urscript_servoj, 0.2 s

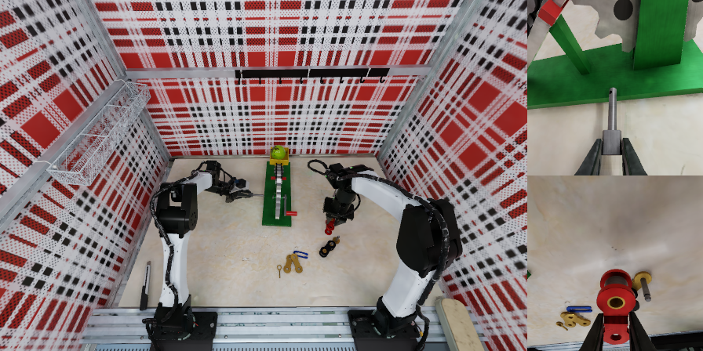R joints 16 109 83 -70 -6 34, 311 -201 92, -12 8 -99, -32 -95 -3, 21. L joints -3 138 100 -37 60 90, 474 128 47, 6 -87 -48, -97 7 -25, 18. Camera -50 52 806, 64 0 -77, -1 -100 -1
servoj([0.2768, 1.8950, 1.4462, -1.2194, -0.0965, 0.5932]) # right
rq_move(196) # right
servoj([-0.0606, 2.4091, 1.7376, -0.6454, 1.0531, 1.5753]) # left
rq_move(207) # left

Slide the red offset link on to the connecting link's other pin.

servoj([0.2736, 1.8183, 1.4047, -1.2189, -0.0572, 0.3122]) # right
rq_move(237) # right
rq_move(248) # left
